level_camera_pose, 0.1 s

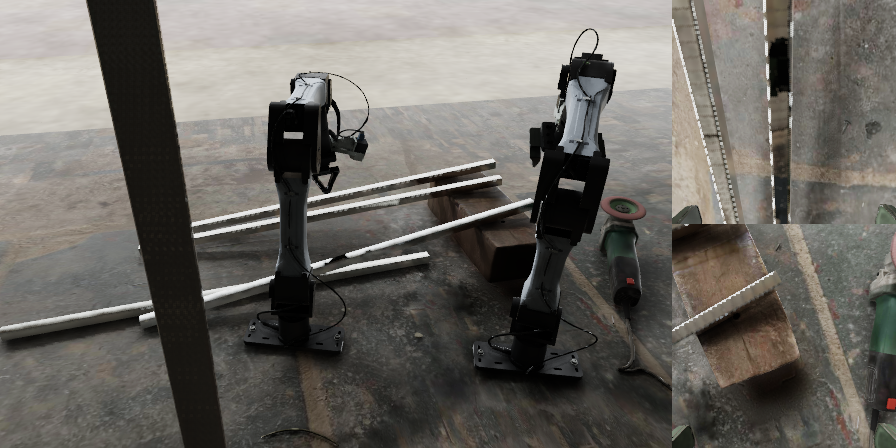R 457 530 1072, 9 88 46, 99 -2 -16, 92. L -31 655 1242, 11 99 12, 18 10 -98, 91. Camera 836, 0 53 85, 100 0 0
R614632518509588546599498484092 L492664561511599512518510402091

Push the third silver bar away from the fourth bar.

L493661559510598515518513403092
